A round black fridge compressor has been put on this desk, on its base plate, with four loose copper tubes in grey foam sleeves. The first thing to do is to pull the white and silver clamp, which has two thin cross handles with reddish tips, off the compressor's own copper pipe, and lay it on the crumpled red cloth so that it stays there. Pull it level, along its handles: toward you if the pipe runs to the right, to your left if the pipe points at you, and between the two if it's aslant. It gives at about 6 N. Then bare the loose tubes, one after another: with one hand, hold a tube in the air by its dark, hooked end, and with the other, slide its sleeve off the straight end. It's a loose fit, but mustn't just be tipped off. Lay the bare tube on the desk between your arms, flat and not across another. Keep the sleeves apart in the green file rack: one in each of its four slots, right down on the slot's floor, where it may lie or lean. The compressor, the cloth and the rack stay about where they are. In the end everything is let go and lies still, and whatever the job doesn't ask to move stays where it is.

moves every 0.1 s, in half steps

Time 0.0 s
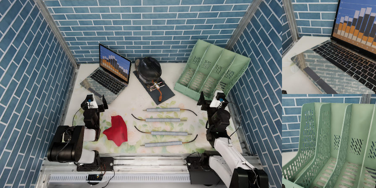C559 R599676357515501599599499485094 L430697365485513598599501515093

L527520501483512504500
L552542501466522510500
L590534506456538516493
L620518513456550519493
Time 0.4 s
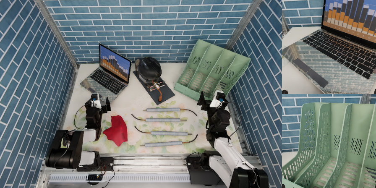C559 R599676357515501599599499485094 L439700365495525597600507504089

L632504515454558520491
L634504511453560521495
L632510505450560521492
L631508501450562521495
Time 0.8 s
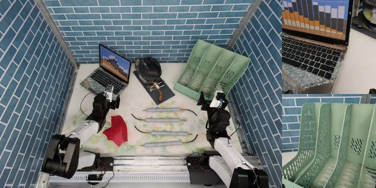C559 R599676357515501599599499485094 L459696370520542588595513473078

L629510499448562522492
L627514496447562523495
L626516489447562523493
L622514484447562523495
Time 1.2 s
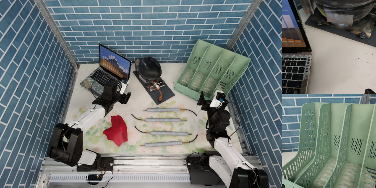C559 R599676357515501599599499485094 L480694374538562568581513443069

L621510483448562522492
L621506483447562521494
L617500484451558520493
L612498485453556518500
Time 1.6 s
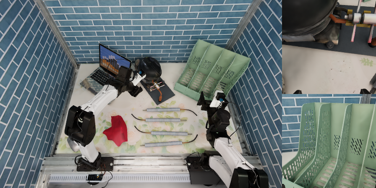C559 R599676357515501599599499485094 L500691378547577542561506421060

L594492495466544512495
L579488505478532508500
L544498490485520504500
L520504481487512503500
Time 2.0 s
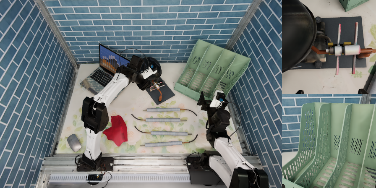C559 R599676357515501599599499485094 L512689382550581530549502413056

L505510475488508502500
L504504483493506501500
L508500488494506499500
L508500491496506498500
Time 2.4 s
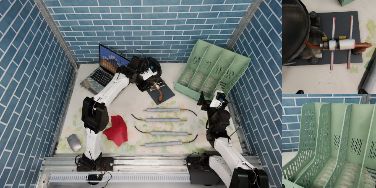C559 R599676357515501599599499485094 L512689380549583526547500412056

L509500492
L506502495
L505502496
hold
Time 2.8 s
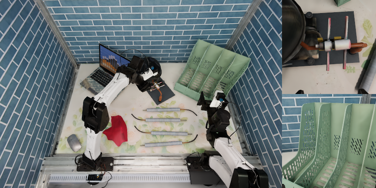C559 R599676357515501599599499485094 L512690379550583524546498411056

hold
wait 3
L521512506502500499493
L540524511504502499493
L551544515504502499495
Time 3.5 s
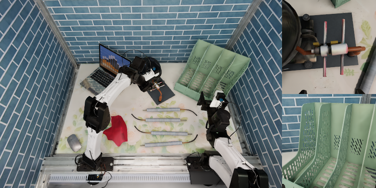C559 R599676357515501599599499485094 L516692379551583523543498410050

L551554520
L536554522503496500500
L525548524501494502500
L512526521503494500500
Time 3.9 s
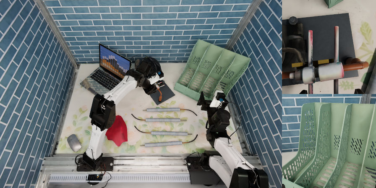C559 R599676357515501599599499485094 L522702379551584520541497409049

L504508517504494499500
L500496516504492499500
L499492514504492499500
L497494513504494499500
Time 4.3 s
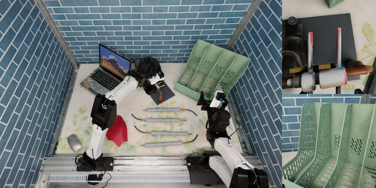C559 R599676357515501599599499485094 L523703380551584521542497409049

L496494511504494499500
L498494510504494499500
L497496505
L496498501
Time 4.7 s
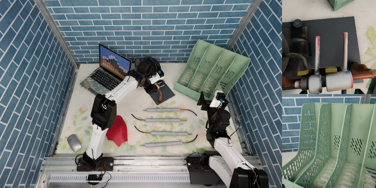C559 R599676357515501599599499485094 L523702382551583524544499410049

L496500498
L496500495
L496498495
L497494497
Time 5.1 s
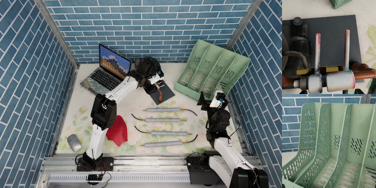C559 R599676357515501599599499485094 L523703382550583523544498410049

L499492498
L500488500
L500490500
L500490500
L500490500
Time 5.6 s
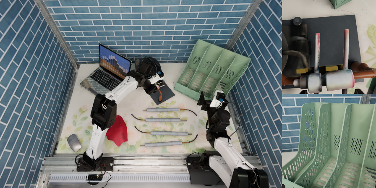C559 R599676357515501599599499485094 L523703382550583524544498410049

L500494500
hold
hold
hold
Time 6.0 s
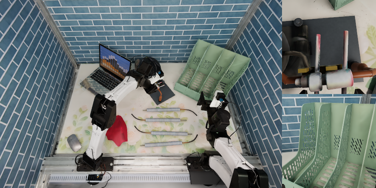C559 R599676357515501599599499485094 L523702382551583524544499410049

L500500500498502501460
L500500500498502501460
L500500497498502501470
L502500499497500500470
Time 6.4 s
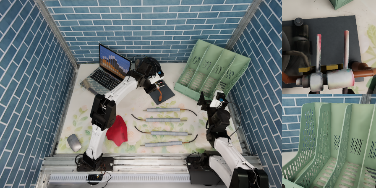C559 R599676357515501599599499485094 L523702382550583524544499410031

L502500499499500498470
L496496495
L492494494
L487492490
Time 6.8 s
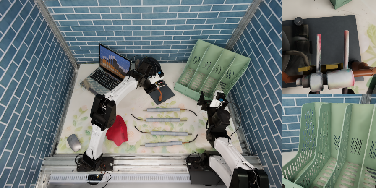C559 R599676357515501599599499485094 L522702382550583524544499410031

L482492484
L478490479500502497490
L471488477
R483522498486482493500 L453486466500504500490
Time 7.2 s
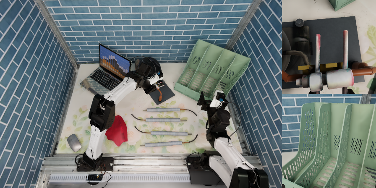C559 R599676357515501599599499485094 L522702381552581526544500410031

R466544497471462487500 L436484457
R460556492461446481489 L405482436497506503490
R456554487458436478489 L398478434502506499490
R457544486457432476486 L403490414503510497490
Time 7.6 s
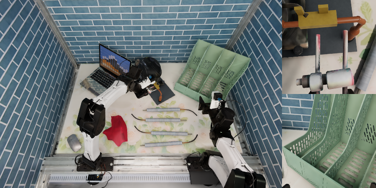C559 R597684356497519598599490505081 L507701370550584522544498410031

R458540483458430475492 L408498402505512496490
R461544481456428475488 L412504391506514495490
R461550475453430474492 L414504390506516495490
R464550472451430476489 L412506388506516495490
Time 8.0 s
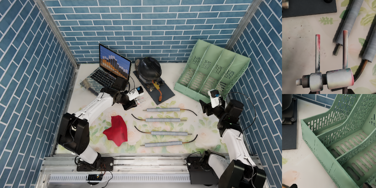C559 R596689355474542587591482537067 L490701351550584519540496409031

R466546468454430476493 L413508385506516495490
R469546466452432477489 L411516377502518496490
R471546462452434477492 L412520368499520496490
R474544462451434478488 L415522373499520496490
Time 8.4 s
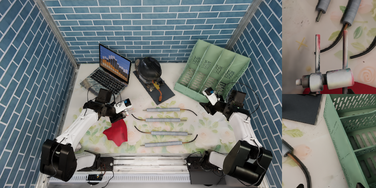C559 R594694355458564564574482565053 L474701333552583519536499407031

R477544462451434478492 L417524374500520497490
R477550469452436477489 L430540400503516497490
R478554474454438476492 L439556420505512496490
R477574485461448478490 L468580452502508496490
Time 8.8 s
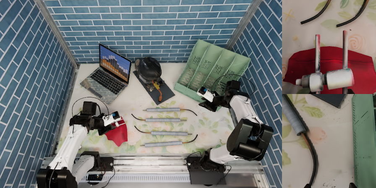C559 R593701356453580537549490586039 L461706319552583521536502407031

R478592495469456481494 L489592478501506494490
R476594486475472492500 L507582486498506494490
R478584482480486498500 L510566490495506494490
R484548484490494500500 L509538495498504494490
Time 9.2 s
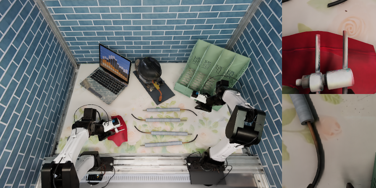C559 R590714356453586521537497593035 L459718315552584517535498406031

R489528486494496502500 L509520498501504494490
R491514489494498502500 L509512495501504494490
R493510488493498504500 L509512492501504494490
R492512484490498503500 L508512491498502494490
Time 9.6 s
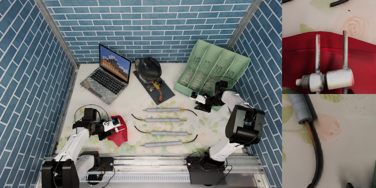C559 R590715357454586522536495593035 L459719316552583519534500406031

R490512482490498503500 L508512488498502494490
R490510482490498503500 L507510489496502495490
R492508484493498504500 L505504493
R494504487494498502500 L503502497
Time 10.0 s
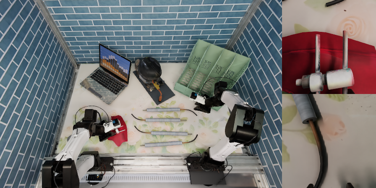C559 R589716355453586519536498593035 L460720315554582517533498406031

R496502493
hold
hold
hold
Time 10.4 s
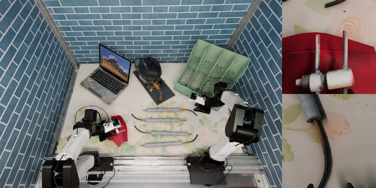C559 R589717354453586518535500594035 L460720315554582517533498406031

R500498503
R500498503
R500498503
R500498503
R500498503
R500498503
R500498503
hold
R500498503
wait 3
L500500500500500500518
L500500500500500500518
L500500500500500500517
hold
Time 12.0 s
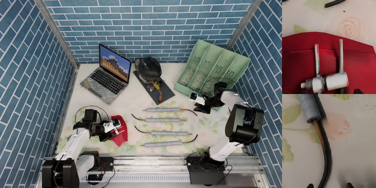C559 R589717354453586518535500594035 L460720315554582517533498406048

hold
hold
L493476482494502499500
L488454463486504499500
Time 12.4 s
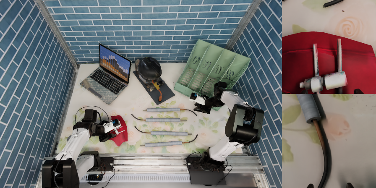C559 R588717355452586518535500594035 L460719314554582516533496406048

L487408485493502498500
L492374515500500497500
L536388559508506494500
L576420588508510491500
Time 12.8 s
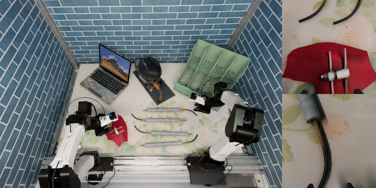C559 R588717355452586518535500594035 L461702320556581518530501405048

L609460591500518490500
L617474600500518490500
L615470607505516491500
L616462609510518490500
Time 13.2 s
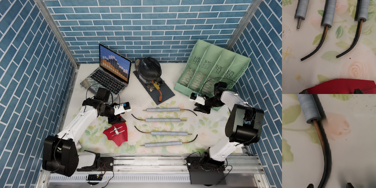C559 R588717355452586518535500594035 L479700333560580506515495401048

L612464604507516489500
L609470597505516491500
L585476578504512492500
L569478562505510493500
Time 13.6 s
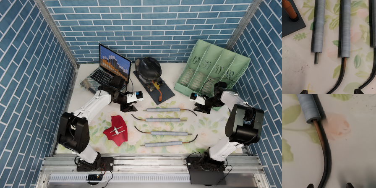C559 R588717355452586518535500594035 L495697347563577501505497400048

L538482536503504495500
L521486519
L509492505
L508492506
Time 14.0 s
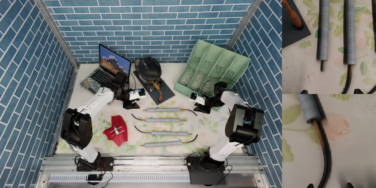C559 R588717355452586518535500594035 L498696350564576501504498400048

L508492506
L508492506
L507494505
L505496503
hold
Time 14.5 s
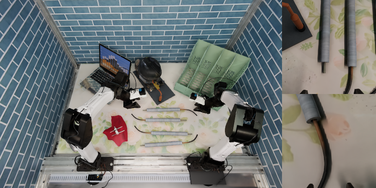C559 R588717355452586518535500594035 L499695351565576501504498400048

hold
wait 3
R496504501
R491508502
R488512502
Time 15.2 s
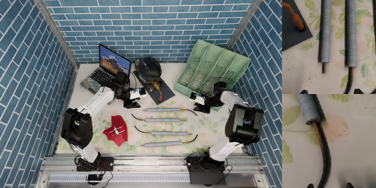C559 R588717355453586518534499594035 L499695351565576501504498400048

R489518499
R489522496
R488526492496504501500
R485530489494504502500
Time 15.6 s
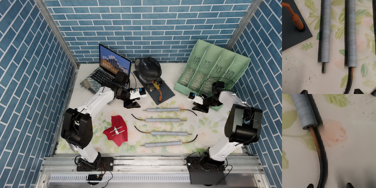C559 R586717357453586520534497594035 L499695351565576501504498400048

R485532489494504502500
R487532490494504502500
R488532492494504502500
R490534490493502501500
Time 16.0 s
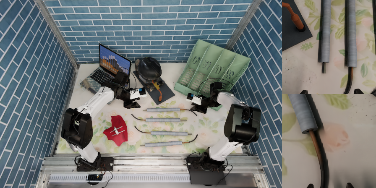C559 R584720357453586521535497594035 L499695351565576501504498400048

R488536489493502501500
R488536489493502501500
R490536488493504501500
R490536488493504501500
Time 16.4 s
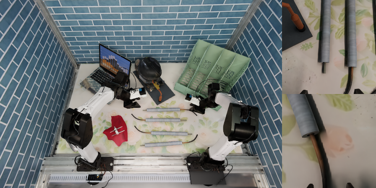C559 R582722357452586520534497594035 L499695351565576501504498400048

R493532488493504501500
R495534488493502501500
R497534487493502501500
R497534487493502501500
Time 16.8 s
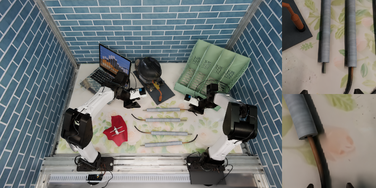C559 R582724357452586520535498594035 L499695351565576501504498400048

R497536484493502501500
R496536485493502501500
R497534484493502501500
R496534485493502501500
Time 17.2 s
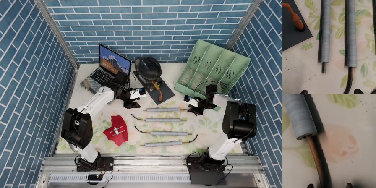C559 R582727357452586520535498594035 L499695351565576501504498400048

R497534487493502501500
R499532486493502501500
R497534484493502501500
R496534483493502501500
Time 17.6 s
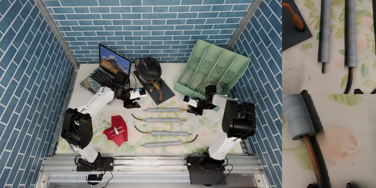C559 R581729358452585520535497594035 L499695351565576501504498400048

R497532484493502501500
R497532481492502499500
R499532480492502499500
R501534479490502498500
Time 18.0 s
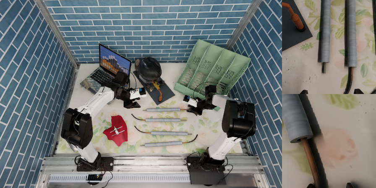C559 R581729358451585521535497594035 L499695351565576501504498400048

R502532477490502498500
R502534477489502496500
R500500500500500500500
hold
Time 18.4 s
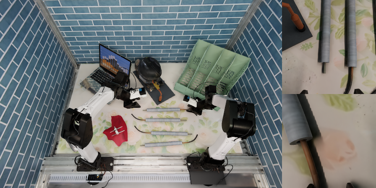C559 R581729359450584522535497593035 L499695351565576501504498400048

hold
hold
R500500500500500500466
R500502500500500500466
R502500499500500500486
